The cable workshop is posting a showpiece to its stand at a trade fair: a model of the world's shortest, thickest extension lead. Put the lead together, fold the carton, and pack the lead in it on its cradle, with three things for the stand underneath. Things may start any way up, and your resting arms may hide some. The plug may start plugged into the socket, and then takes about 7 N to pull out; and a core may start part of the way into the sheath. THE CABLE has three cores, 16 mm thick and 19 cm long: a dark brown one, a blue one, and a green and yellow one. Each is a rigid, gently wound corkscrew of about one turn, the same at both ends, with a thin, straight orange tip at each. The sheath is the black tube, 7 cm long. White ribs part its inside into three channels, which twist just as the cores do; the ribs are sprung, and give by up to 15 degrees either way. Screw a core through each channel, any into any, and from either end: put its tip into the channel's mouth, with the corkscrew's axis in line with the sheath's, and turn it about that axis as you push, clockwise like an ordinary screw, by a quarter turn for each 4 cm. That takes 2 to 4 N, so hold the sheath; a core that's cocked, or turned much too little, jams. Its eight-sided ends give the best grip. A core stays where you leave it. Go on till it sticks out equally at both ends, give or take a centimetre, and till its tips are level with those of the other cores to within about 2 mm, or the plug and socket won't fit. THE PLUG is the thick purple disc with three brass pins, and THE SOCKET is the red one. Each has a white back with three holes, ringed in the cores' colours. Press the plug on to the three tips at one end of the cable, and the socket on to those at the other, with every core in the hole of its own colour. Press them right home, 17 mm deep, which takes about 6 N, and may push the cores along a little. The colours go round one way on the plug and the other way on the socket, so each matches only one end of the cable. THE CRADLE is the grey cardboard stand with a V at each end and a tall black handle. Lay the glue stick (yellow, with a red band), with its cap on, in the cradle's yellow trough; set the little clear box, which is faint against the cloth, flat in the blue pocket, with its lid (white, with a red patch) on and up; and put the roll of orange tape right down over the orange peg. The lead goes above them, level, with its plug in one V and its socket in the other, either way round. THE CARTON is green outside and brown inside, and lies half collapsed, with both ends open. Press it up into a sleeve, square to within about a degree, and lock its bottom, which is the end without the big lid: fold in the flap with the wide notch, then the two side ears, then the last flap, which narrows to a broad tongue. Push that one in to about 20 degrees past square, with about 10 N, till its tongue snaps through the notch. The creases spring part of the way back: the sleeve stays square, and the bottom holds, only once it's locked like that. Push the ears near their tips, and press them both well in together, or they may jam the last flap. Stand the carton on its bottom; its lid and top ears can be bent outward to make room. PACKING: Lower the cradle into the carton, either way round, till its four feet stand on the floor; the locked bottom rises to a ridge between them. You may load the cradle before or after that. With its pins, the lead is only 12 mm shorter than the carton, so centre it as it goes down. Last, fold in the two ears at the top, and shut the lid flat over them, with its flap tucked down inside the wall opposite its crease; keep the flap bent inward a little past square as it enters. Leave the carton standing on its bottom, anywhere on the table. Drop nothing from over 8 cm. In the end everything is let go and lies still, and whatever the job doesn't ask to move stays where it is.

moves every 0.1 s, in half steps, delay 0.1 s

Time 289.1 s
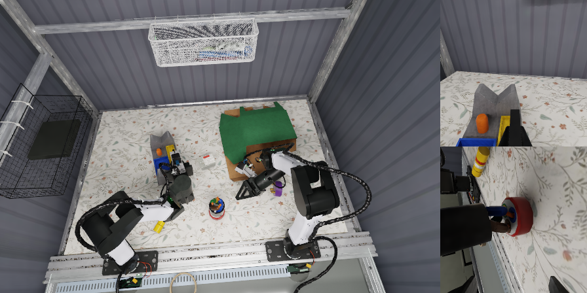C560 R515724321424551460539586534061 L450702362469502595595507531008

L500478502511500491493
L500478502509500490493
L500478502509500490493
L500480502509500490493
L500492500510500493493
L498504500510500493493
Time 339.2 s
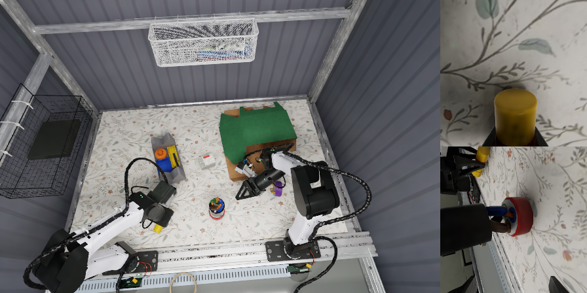C560 R515724321424551460539586534061 L439742307504600509591500457028

hold
hold
L504474504
L506448508504498496500
L505420512506498496500
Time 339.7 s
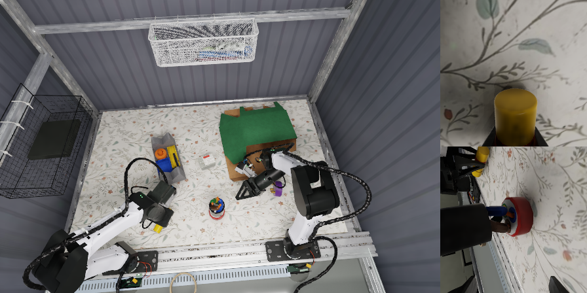C560 R515724321424551460539586534061 L439740307504600508591500458028

L505400514506498496500
L498398536506490504500
L487404551501484510500
L482410575503476512500
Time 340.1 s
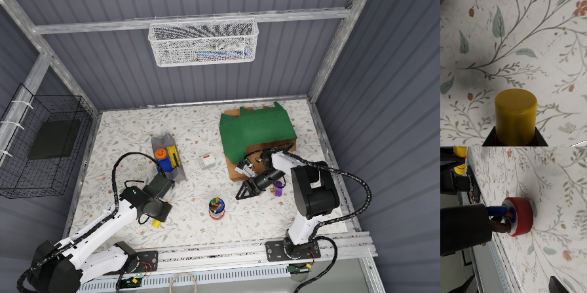C560 R515724321424551460539586534061 L441725312505599514592501460028

L481414587503474510500
L485412591508474506500
L489410594512474505500
L493412592514474501500
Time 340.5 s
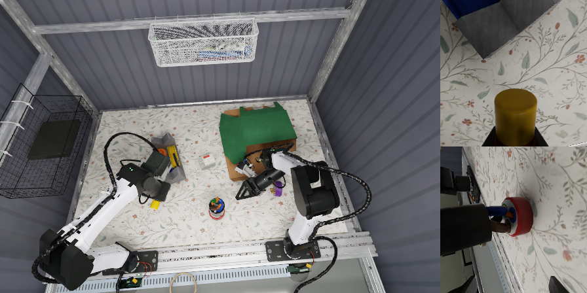C560 R515724321424551460539586534061 L439711328500598518596505472028

L493414592514472499500
L493418592514472497500
L493422594514472495500
L495428592514472493500
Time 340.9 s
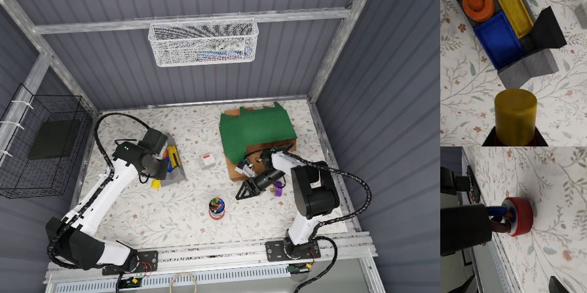C560 R515724321424551460539586534061 L440698343499597526599505485028

L497432590515470491500
L499440588515472491500
L501448586513472489500
L499464562508478492500
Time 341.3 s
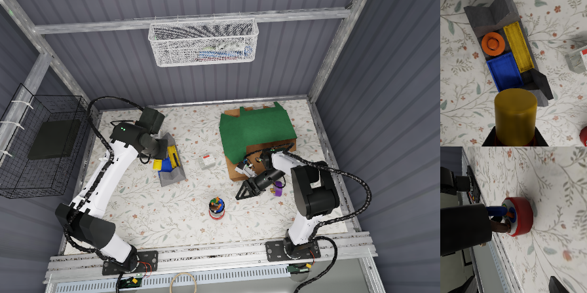C560 R515724321424551460539586534061 L440689357500594533600501498028

L499476564507476490500
L500482570505474490500
L503498586503470488500
L503518592501468488500
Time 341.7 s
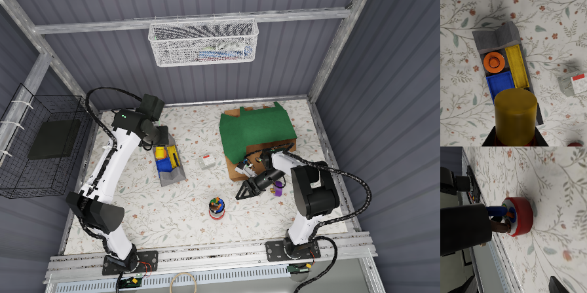C560 R515724321424551460539586534061 L441686368500594535600497509028

L501524564496474492500
L497540552492476494500
L494548546490476497500
L491556550490476497500
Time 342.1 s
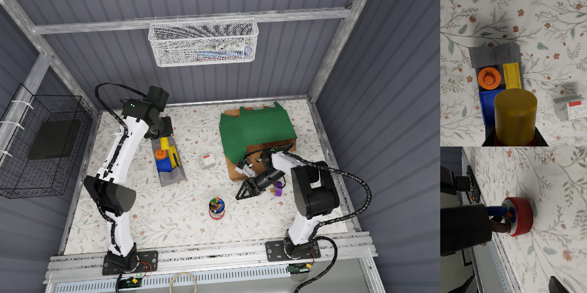C560 R515724321424551460539586534061 L441693377497595530598496521028

L490566546490478499500
L488566533490482501500
L489554525492484502500
L491540526496488502500
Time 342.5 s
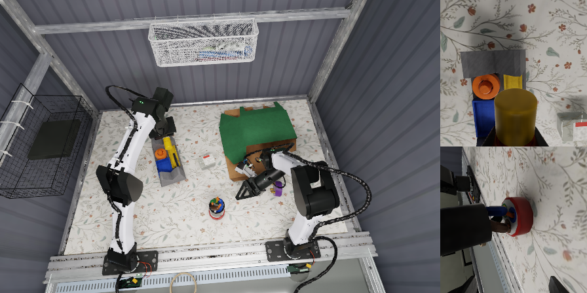C560 R515724321424551460539586534061 L440704381494597522596499529028

L493534522500490502500
L493528518502492500500
L493522514502494500500
L493520512
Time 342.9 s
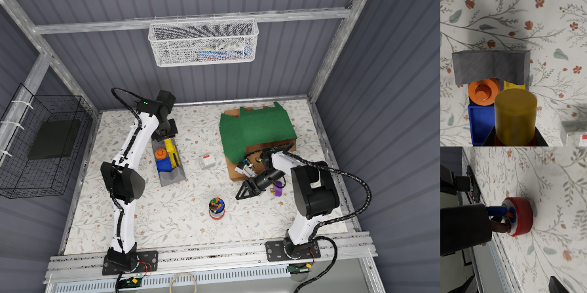C560 R515724321424551460539586534061 L440711382493598518595501532028

L493508514506496500500
L493508514504496500500
L493502514506496500500
L493498514506496498500
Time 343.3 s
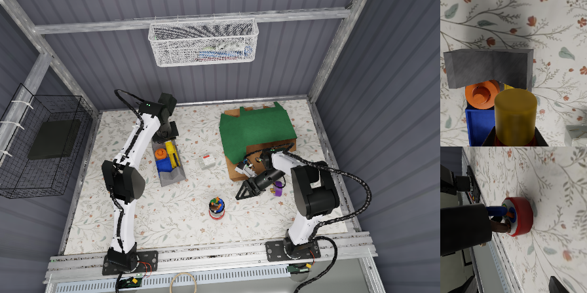C560 R515724321424551460539586534061 L440713382493598518595501532028

L493498512506496500500
L498494508504498498500
L502492504
L502490504
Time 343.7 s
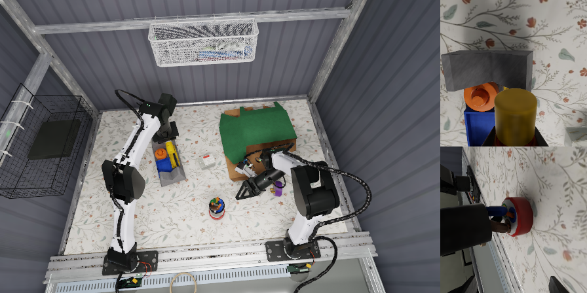C560 R515724321424551460539586534061 L440714382493598517595501532028

L500490504
L500490504
L502490504
L500490504
L500490506
L502490506
L502490506
L500490506
L502490506
L502490506
L502490506
L502490506
L502490506
L502490506
L500490506
L500490504
L500490504
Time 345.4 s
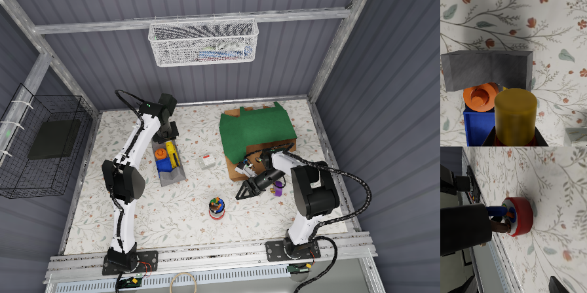C560 R515724321424551460539586534061 L440714383493598518595501532028

L500490504
L500490502
L500490502
L500490502
L500490502
L504494494
L509498488506500498500
L509498486506500498500
L509486488508498496500
L512476497512498497500
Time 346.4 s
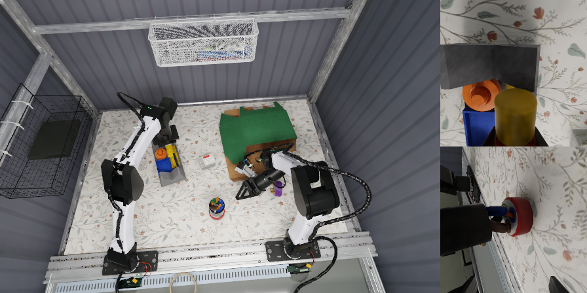C560 R515724321424551460539586534061 L440717380492598516594502533028

L512478493512500497500
L511480491510500497500
L508482494508500498500
L506480502508500498500
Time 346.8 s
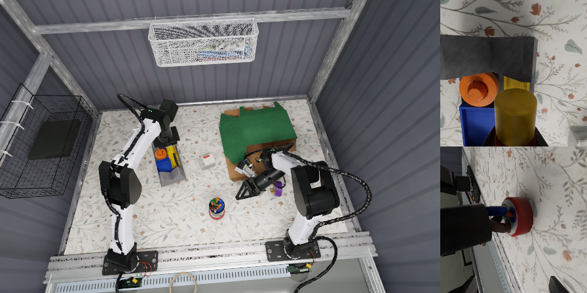C560 R515724321424551460539586534061 L441717378493598518594501534028

L502484502506500498500
L500488498502500498500
L498490498
L500488496
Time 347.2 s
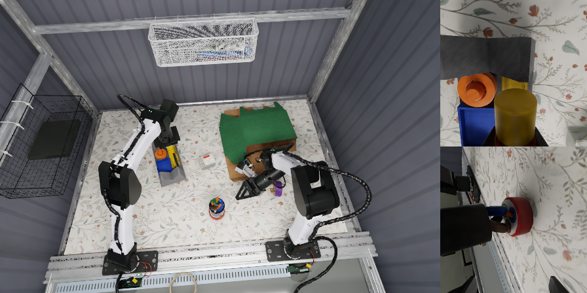C560 R515724321424551460539586534061 L441717379493598519594500534028

L502488496
L502488496
L502488496
L502488496
L502488496
L502488496
L502488496
L502490496
L502490496
L500494496
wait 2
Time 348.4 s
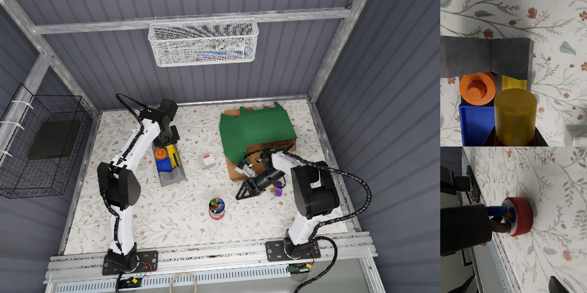C560 R515724321424551460539586534061 L441715379494598520594499534028

L502502496
L502502496
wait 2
L500510500
L500518504502502500500
L500530504
L502536508
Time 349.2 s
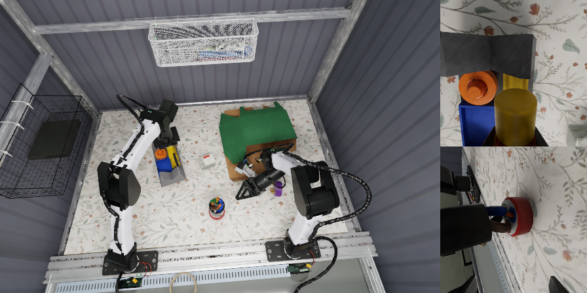C560 R515724321424551460539586534061 L441718378493598518594500534028

L501536512506502500500
L501534516508502500500
L503522518508502500500
L501518518508502500500
